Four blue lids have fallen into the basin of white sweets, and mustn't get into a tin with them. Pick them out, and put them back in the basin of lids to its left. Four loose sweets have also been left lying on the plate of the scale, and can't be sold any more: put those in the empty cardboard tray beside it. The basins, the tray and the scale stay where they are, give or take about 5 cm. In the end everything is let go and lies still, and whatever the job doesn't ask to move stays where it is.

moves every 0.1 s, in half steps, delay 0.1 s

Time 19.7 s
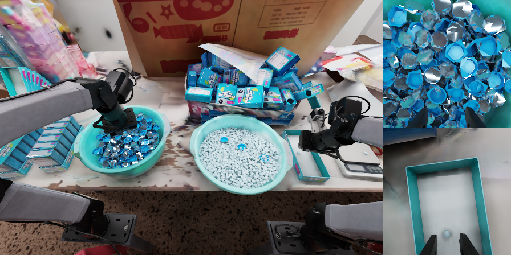C548 R603628340509589544598500480027 L433611350488593536592497539044

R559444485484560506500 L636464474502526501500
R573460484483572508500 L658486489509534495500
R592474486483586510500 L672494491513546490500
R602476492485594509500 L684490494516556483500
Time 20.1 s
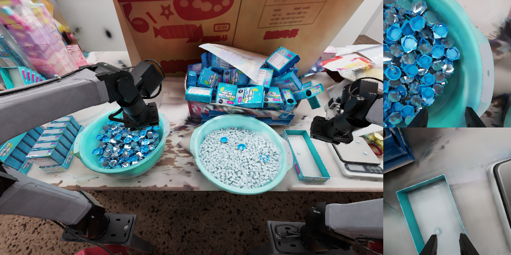C548 R610619341516592537590502456027 L458605346497592538598495519044

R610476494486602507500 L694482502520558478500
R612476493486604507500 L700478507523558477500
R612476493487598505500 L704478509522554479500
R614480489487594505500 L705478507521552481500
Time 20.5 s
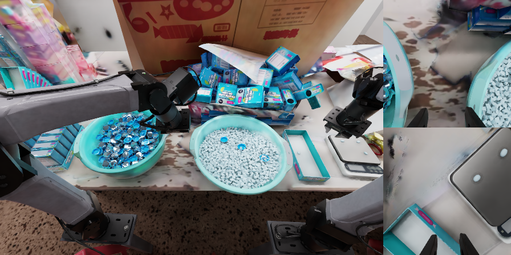C548 R626617344523595521562503421027 L487606344515590541599488490044

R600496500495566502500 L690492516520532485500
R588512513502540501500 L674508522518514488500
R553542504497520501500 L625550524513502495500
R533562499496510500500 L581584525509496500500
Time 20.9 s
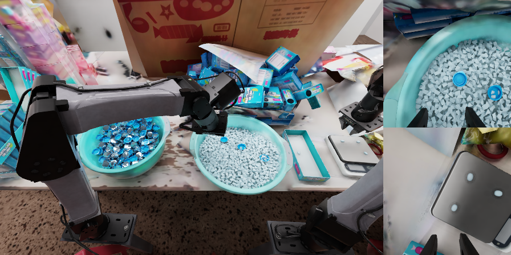C548 R640620346524596512535503407027 L517609344527586542594484471044

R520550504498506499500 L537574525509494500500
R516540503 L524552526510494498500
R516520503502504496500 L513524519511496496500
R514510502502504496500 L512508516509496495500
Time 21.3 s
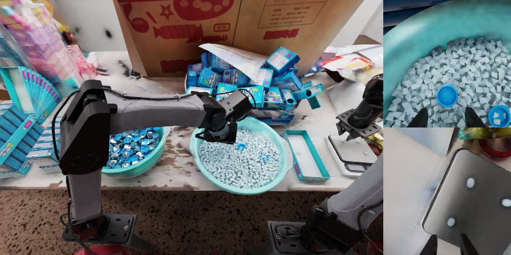C548 R642627346523597510534502406027 L523620345526587543595486472044

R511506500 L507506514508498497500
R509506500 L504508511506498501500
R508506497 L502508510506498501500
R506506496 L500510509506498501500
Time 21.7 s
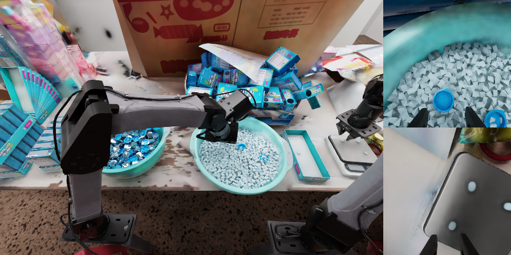C548 R643627347524597511534502406027 L524620346527586544595484472044

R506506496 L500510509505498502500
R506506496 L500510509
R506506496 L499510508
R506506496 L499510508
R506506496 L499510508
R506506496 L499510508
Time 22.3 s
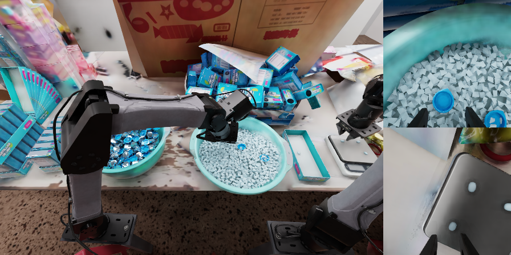C548 R643627347524597511534503406027 L524620346528585544595484472044

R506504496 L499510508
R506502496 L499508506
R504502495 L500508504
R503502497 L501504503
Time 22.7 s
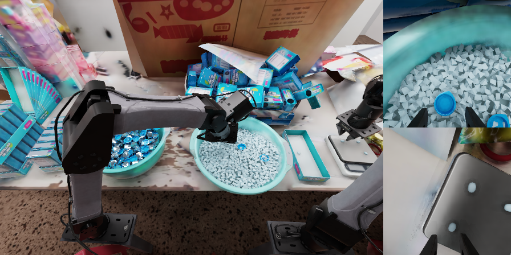C548 R643628347524597511533502406027 L524621347526585546595485472044

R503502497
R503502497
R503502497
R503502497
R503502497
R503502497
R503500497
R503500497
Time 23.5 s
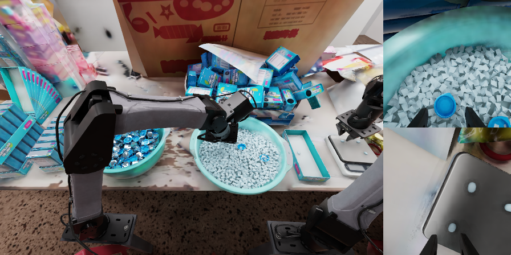C548 R643628347523597511533502406027 L524621347526585546595486473044

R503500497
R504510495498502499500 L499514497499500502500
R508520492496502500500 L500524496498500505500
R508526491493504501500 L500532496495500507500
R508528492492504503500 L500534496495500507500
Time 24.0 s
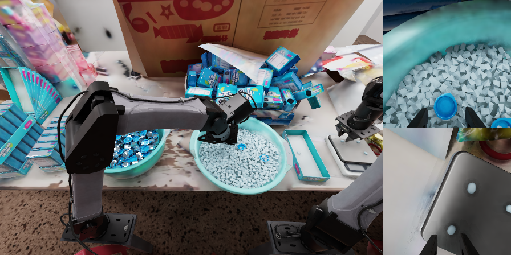C548 R643630347523597510532502405027 L524623347525585546595487472044

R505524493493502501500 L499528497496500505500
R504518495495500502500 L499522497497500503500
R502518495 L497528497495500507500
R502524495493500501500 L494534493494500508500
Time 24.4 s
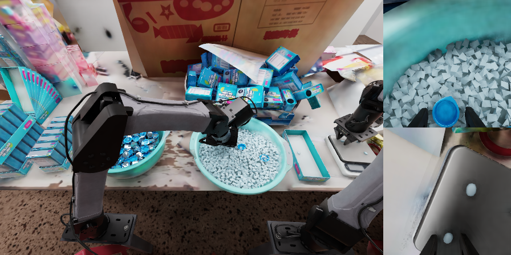C548 R643633346521597507531500405027 L525626347524586545595488472044

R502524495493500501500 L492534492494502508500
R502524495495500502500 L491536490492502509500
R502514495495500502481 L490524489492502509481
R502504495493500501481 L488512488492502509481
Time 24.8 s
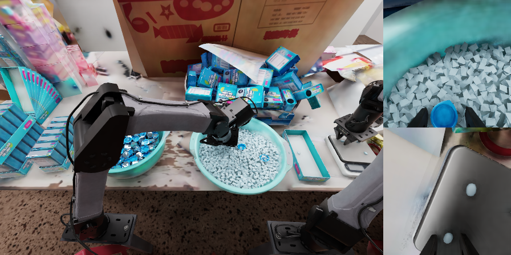C548 R644633346522597507531500405022 L525626348524585547595488473039

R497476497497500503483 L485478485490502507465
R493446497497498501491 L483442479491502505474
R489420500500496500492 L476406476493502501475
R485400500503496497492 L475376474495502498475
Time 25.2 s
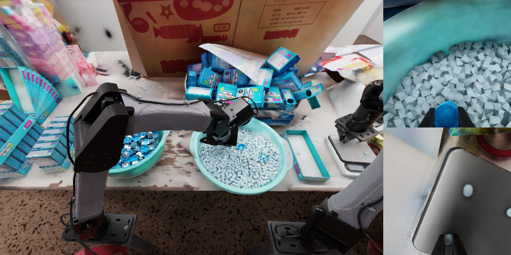C548 R644632345521598506531499405009 L524625348521586546596491473026

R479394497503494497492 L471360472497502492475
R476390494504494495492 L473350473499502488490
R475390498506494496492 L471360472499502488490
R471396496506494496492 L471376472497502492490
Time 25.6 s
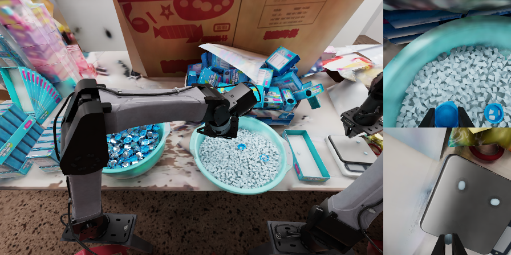C548 R644623345522597506531499405009 L522612346522586546596490473026

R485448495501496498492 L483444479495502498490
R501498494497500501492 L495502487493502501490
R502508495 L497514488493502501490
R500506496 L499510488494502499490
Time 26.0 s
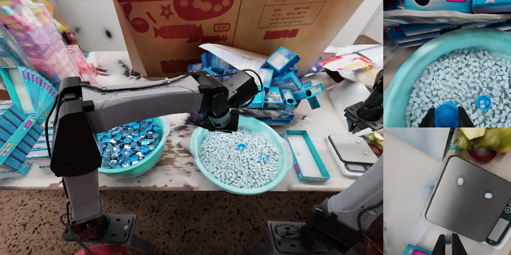C548 R643618345522597507532500405009 L520606345522586547596490473026

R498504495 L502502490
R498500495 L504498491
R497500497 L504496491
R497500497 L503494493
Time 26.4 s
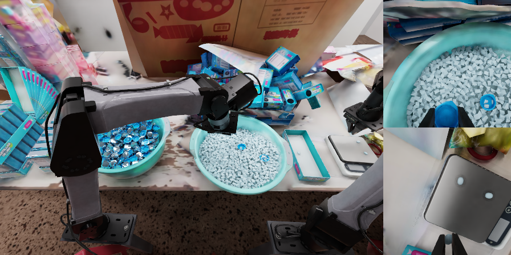C548 R643618345522597506532499405009 L520607345521586546596491473026

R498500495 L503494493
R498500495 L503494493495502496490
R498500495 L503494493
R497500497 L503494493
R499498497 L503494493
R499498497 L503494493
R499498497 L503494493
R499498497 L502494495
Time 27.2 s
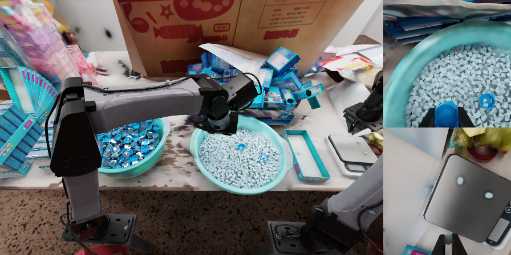C548 R642619345522597506532499405009 L520607345522587545596490473026

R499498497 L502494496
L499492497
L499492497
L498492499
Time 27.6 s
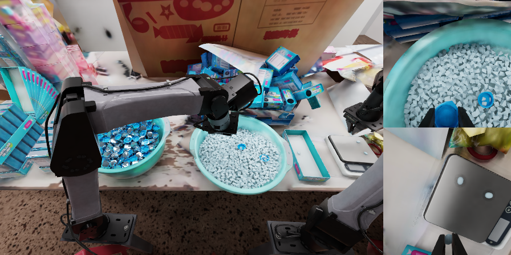C548 R642619345522597506532499405009 L520607344522587544596490472026

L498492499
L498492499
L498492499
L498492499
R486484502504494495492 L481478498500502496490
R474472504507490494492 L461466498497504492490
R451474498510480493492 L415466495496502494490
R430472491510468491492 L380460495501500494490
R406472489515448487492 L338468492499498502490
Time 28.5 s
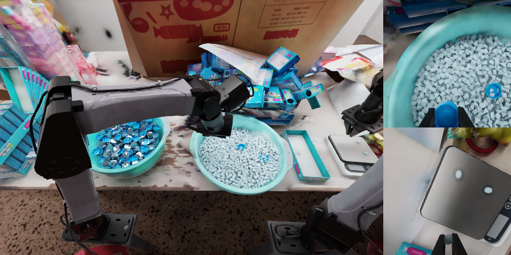C548 R637620342520598505536498407009 L510608341522589540596489473026

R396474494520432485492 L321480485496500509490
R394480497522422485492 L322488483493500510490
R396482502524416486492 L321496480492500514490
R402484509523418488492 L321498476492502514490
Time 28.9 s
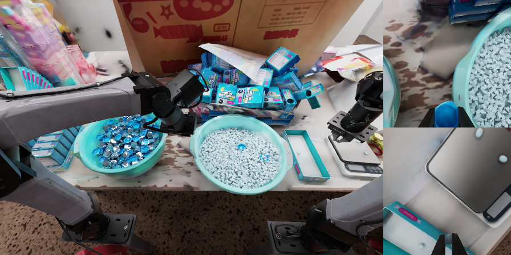C548 R623619336522597513560497420009 L485605340518590540597490478026

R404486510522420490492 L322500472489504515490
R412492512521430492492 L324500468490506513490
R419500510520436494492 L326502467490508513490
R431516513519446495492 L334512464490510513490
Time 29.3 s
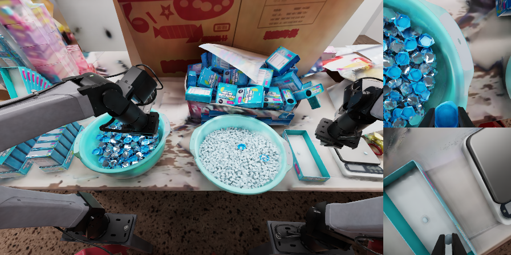C548 R610620333519595524584497445009 L456604340512592538599493485026

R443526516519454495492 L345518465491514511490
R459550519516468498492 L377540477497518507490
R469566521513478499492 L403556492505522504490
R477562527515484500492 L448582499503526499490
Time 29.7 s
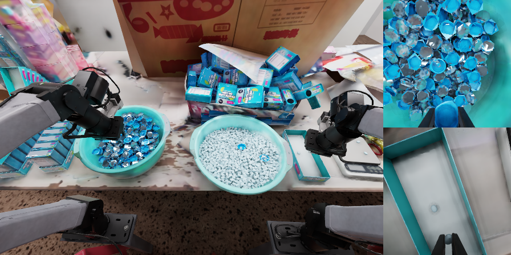C548 R603628330516595526592496461009 L429609337506593536600497490026

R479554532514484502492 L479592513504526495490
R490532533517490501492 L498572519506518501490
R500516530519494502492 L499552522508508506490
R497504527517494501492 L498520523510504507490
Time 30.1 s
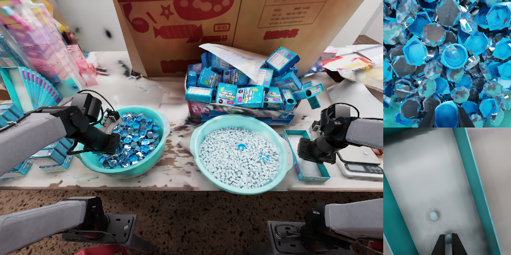C548 R602638330515595526593496463009 L424623334508595531599497484026

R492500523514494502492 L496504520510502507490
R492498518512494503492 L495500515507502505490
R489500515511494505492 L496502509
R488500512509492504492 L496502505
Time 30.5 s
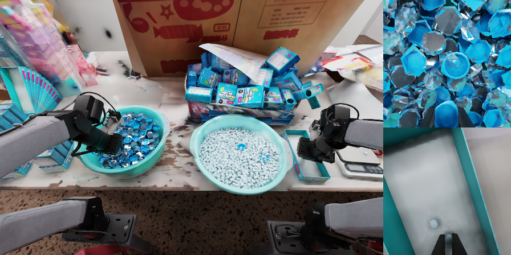C548 R603638332516594529593496463009 L424625337508593535599498483026

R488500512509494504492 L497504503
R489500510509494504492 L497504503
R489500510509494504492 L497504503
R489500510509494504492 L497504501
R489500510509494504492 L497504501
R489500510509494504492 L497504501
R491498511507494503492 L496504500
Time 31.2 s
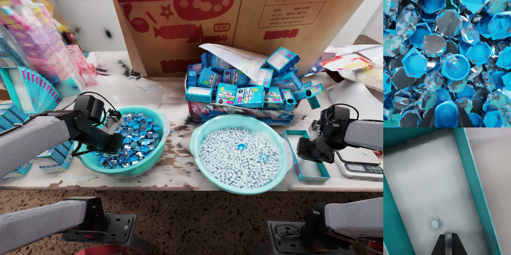C548 R603638332515594530593497464009 L424624337507593535599499483026

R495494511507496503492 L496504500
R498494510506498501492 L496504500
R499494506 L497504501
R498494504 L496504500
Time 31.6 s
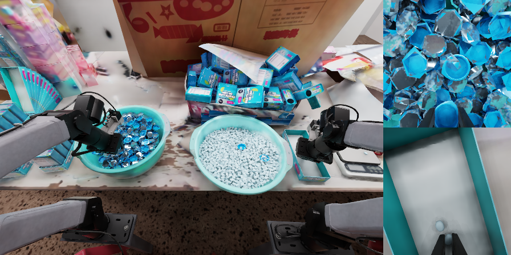C548 R602639333513594532594499465009 L424624337507593535599499483026

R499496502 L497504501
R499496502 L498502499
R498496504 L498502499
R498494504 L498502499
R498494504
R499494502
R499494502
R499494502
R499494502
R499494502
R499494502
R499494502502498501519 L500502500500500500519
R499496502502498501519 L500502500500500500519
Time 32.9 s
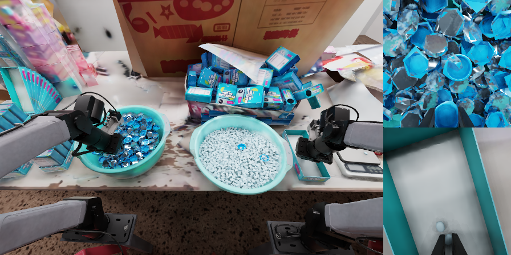C548 R602639333513594533594499465011 L424625337506593535599500483027

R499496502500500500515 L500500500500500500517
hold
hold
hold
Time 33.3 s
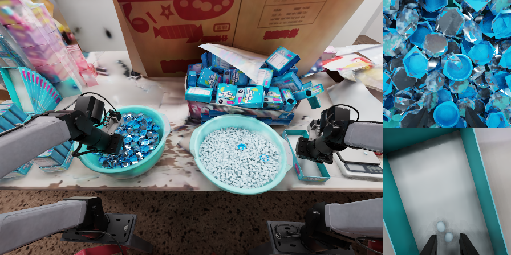C548 R602638333513594533594499466027 L424625337506593535599500483044

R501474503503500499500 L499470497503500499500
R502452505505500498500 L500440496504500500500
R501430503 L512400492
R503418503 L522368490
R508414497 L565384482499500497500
